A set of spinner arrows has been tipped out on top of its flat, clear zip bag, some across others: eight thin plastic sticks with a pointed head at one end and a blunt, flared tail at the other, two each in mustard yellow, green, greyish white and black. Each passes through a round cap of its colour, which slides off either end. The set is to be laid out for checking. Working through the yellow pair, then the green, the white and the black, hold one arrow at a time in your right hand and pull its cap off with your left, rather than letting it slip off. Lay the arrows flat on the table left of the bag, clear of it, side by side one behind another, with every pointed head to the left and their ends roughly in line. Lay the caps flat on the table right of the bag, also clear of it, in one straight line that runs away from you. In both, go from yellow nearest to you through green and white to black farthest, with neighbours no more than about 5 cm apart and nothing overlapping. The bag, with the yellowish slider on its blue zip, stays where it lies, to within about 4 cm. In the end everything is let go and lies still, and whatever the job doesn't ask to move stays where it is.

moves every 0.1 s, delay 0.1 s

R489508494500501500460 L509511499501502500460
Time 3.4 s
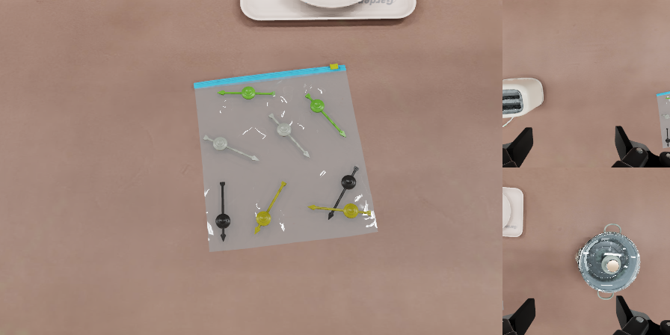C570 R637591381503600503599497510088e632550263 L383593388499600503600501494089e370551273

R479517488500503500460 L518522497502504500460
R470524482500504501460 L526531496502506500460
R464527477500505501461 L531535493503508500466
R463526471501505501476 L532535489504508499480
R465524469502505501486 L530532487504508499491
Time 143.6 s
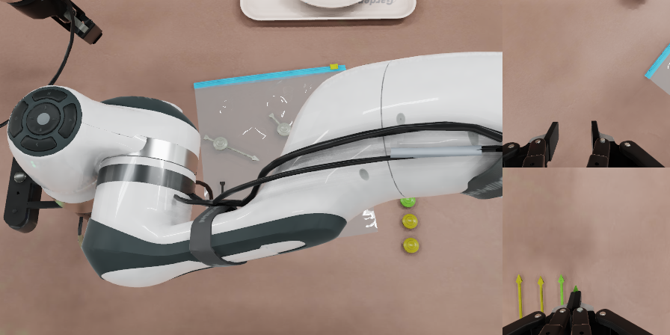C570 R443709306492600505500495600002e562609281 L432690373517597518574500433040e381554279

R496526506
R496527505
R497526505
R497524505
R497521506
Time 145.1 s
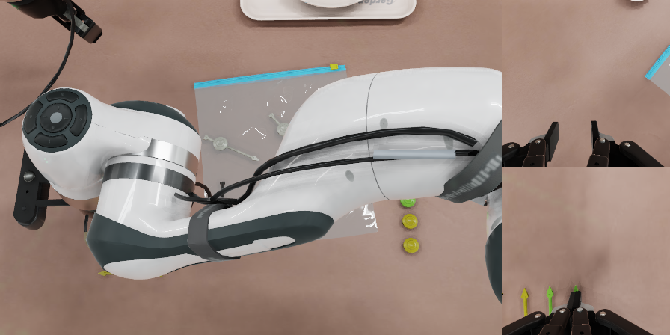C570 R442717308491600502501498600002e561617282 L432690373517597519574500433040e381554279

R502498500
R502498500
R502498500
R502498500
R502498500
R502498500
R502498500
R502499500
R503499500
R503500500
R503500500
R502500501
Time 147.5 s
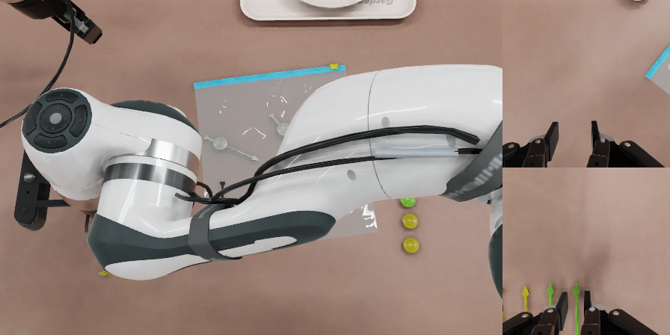C570 R442716307491600503500497600023e561615282 L432690373517597519574500433040e381554279

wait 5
R500487501
R500473501
R509466506499508499500
R519463511498515498500
R533469515497522497500
R542476518496525497500
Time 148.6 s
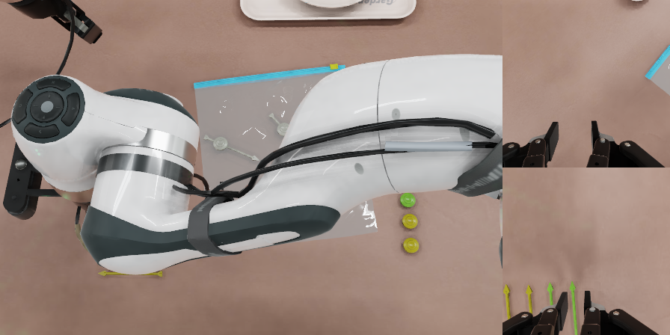C570 R443707311491599505511496599023e563610283 L432690373517597519574500433040e381554279

R549484520495527497500
R551489520495527497500
R551493520496528498500
R550494519496528498500
R549494517496528498500
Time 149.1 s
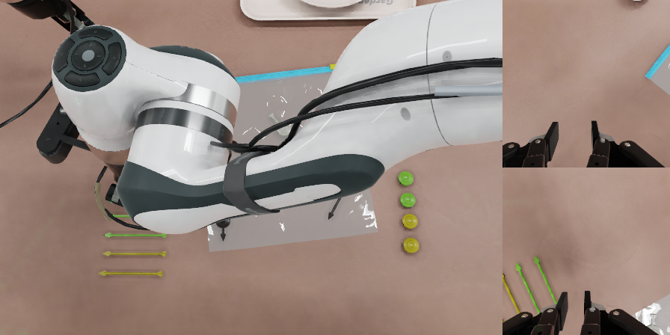C570 R458704320495600504544499590023e571598288 L432690373517597519574500433040e381554279

R548492517496527498500
R546491517497527498500
R544491517497527499500
R533491510498520500500
R529492508498518500500
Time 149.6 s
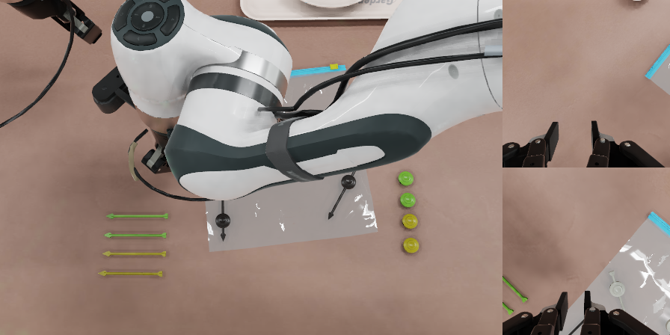C570 R474704329499600503570499571023e578589290 L432690373517597519574500433040e381554279

R525492505497516500500
R522493505497515500500
R519493504498513500500
R516493503498511501500
R513493501498509501500
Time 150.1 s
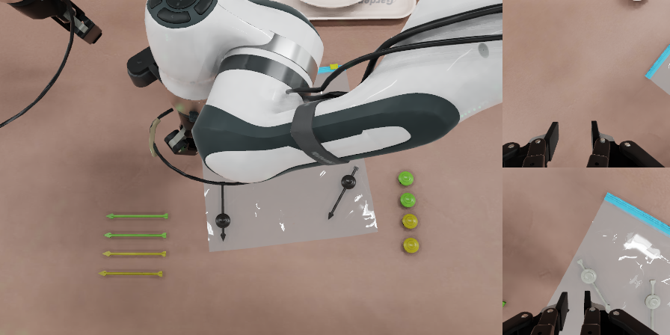C570 R482703333501600502581498558023e582585290 L432690373517597519574500433040e381554279

R511493500498508501500
R510492501498507501500
R509492501498507501500
R508493501498507501500
R507493500498506501500
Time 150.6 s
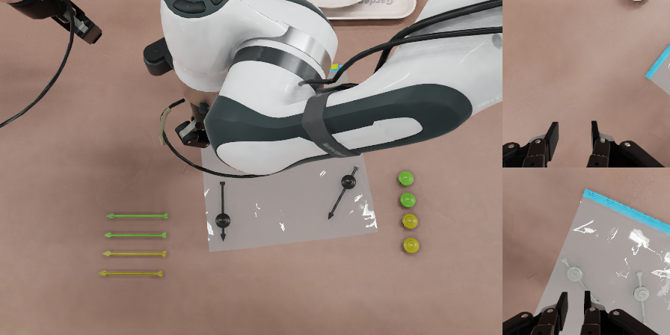C570 R486703335501600501586498551023e583583290 L432690373517597519574500433040e381554279

R504493498499528502500
R502493496499550502500
R501493495499567502500
R500493494500574501500
R499492494500576501500
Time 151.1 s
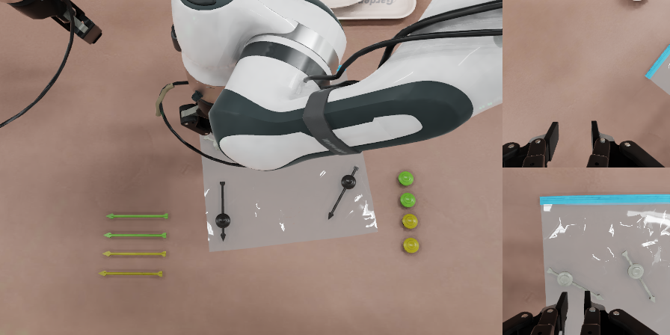C570 R487703335501600500600499494023e582582288 L432690373517597519574500433040e381554279

R498492494500577501500
R498493495500578502500
R498493495500578502500
R499494495500578502500
R499494495499578502500
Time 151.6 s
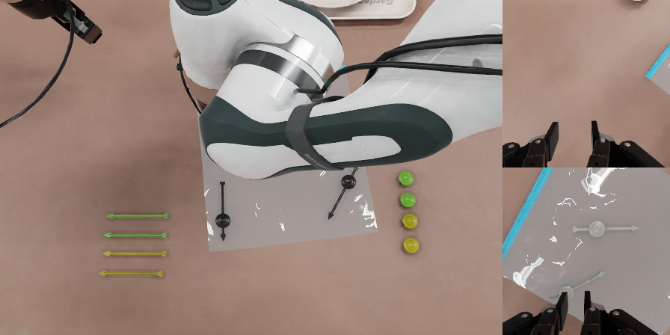C570 R487703335501600501547500412023e578580280 L432690373517597519574500433040e381554279

R498494494499578502500
R498494494499578502500
R497495494499554502500
R497494494500530501500
R496496492499512500500
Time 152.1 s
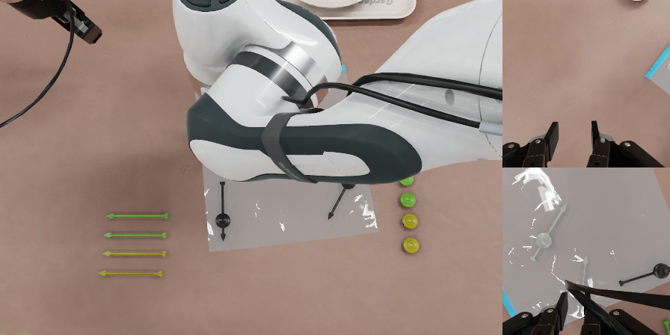C570 R488702336501600501466501406023e574580273 L432690373517597519574500433040e381554279

R497498493498505501500
R498498494498502501500
R498498494
R497498494
R498498494
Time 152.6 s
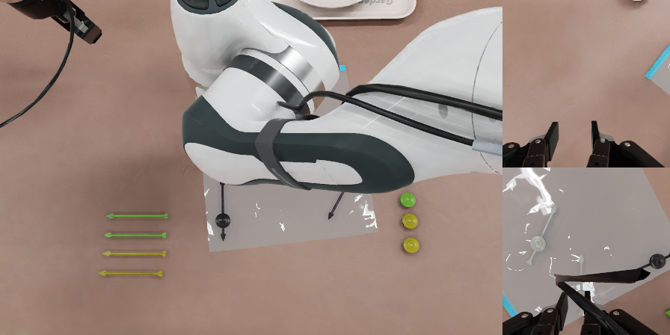C570 R487702335500600501462500408023e573580271 L432690373517597519574500433040e381554279

R498498495
R499498497
R500498499
R501498500
R501498501
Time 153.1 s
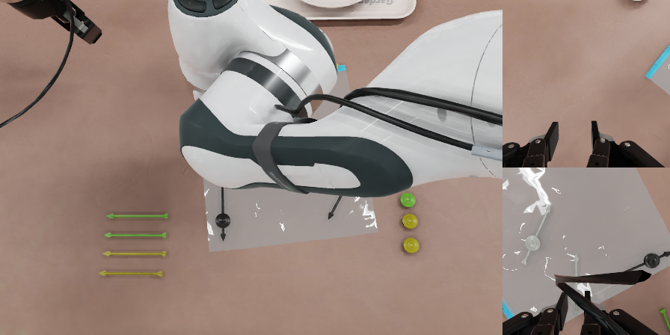C570 R487702334500600500462500408023e573580271 L432690373517597519574500433040e381554279

hold
hold
hold
hold
hold
R504513500500501500510
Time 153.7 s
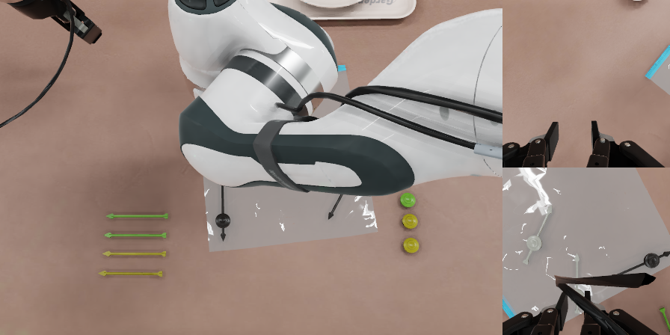C570 R487701334500600500462500407023e573579271 L432690373517597519574500433040e381554279

R508522499500502500510
R508523500500502500509
R505526502e487511490
R501525503501502501500e484514488
R498524505
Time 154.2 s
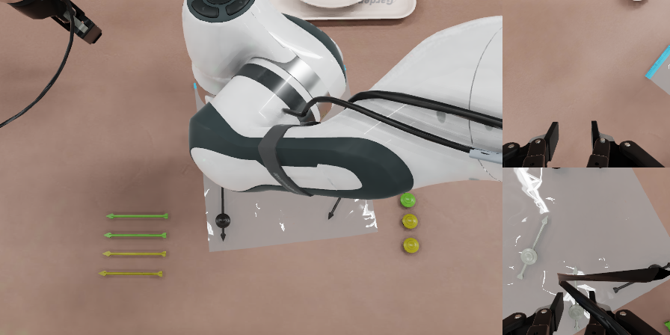C570 R491706332500600497460497408032e572580270 L432690373517597519574500433040e381554279

R495524505503500500500
R494523505
R494521506e483518489
R493516507e483517486
R493515507503500501500
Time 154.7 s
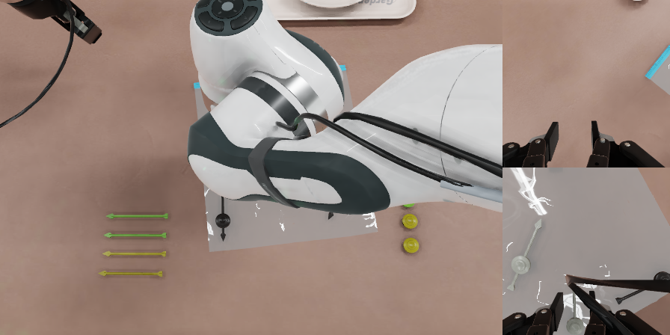C570 R492711332500600497459497409032e569583267 L432690373517597519574500433040e381554279

R492516506503500500500
R492516505
R493516507e485518490
R493513509503499501500e486517491
R492511509504499500500
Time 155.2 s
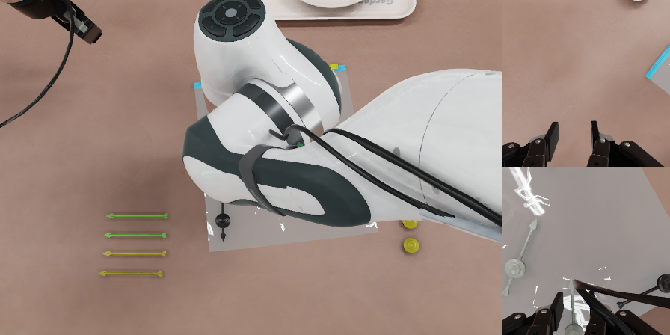C570 R492714332499600497458497409032e567585264 L432690373517597519574500433040e381554279

R492510506503499499500
R492509505
R492508507
R493508507
R494506505
